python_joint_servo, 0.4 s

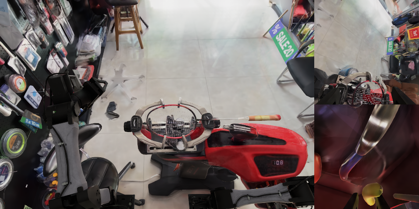R joints -88 152 80 -26 -19 56, 74 -572 733, 32 16 -93, -55 83 -5, 24. L joints 14 80 98 -54 31 -35, 375 239 1321, 79 -33 -51, 18 -68 71, 69. Camera -90 4 1902, 55 1 -83, -1 -100 -2
right.servo_j([-1.530, 2.652, 1.391, -0.459, -0.326, 0.981])
right.gripper.move(0.024)
left.servo_j([0.248, 1.389, 1.716, -0.949, 0.548, -0.616])
left.gripper.move(0.069)

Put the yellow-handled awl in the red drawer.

right.servo_j([-1.522, 2.727, 1.445, -0.436, -0.345, 0.983])
right.gripper.move(0.000)
